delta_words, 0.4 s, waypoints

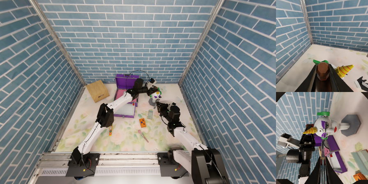R 165 633 407, -39 25 88, 10 97 -23, 11. L 163 605 545, 93 21 32, 33 0 -95, 28. Camera 801, 1 77 64, 100 -1 0

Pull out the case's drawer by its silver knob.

R left 30 down 11 near 43 tipnear 12 ccw 13 tipright 22 close 3 L tipaway 0 close 7
